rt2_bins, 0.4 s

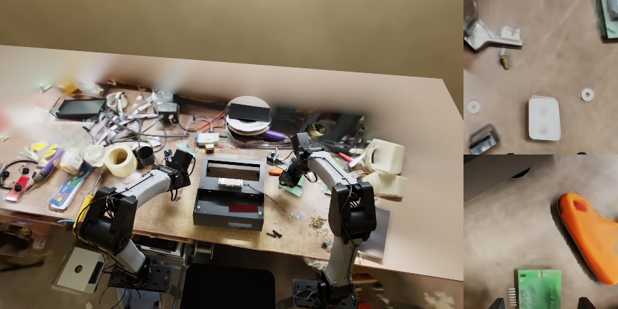R 401 -175 49, 11 23 -97, 89 -45 -1, 50. L 351 257 45, 41 19 -89, 39 -92 -2, 40. Camera -97 11 971, 54 3 -84, 9 -100 2

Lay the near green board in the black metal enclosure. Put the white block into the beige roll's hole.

0 126 132 109 128 130 129 119 133 132 112 128 128 128 146
